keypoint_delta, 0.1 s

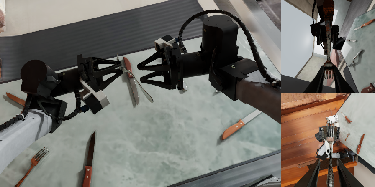R 8 435 275, -98 13 -12, 15 97 -21, 42. L -58 459 305, 96 -9 26, 15 96 -22, 25. Camera 701, 0 89 45, 100 0 0

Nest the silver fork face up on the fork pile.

R481505503500504503498495505 L499496500497476505504524494
